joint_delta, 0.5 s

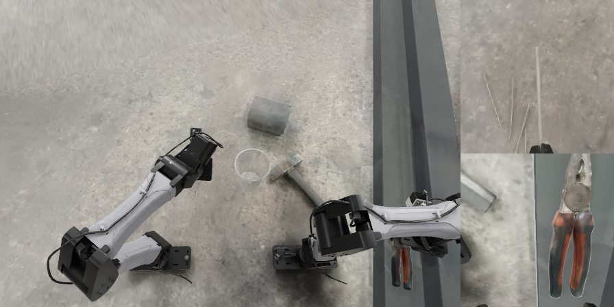R joints -88 78 76 -85 2 -72, 10 -456 193, -2 -5 -100, -26 -96 5, 64. L joints -37 66 54 -49 -14 -29, 252 103 167, 52 -6 -85, -7 -100 3, 2. Camera -123 17 952, 47 -1 -88, -1 -100 1

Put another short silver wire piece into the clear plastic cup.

R500500500500500500501 L376728859162580393498
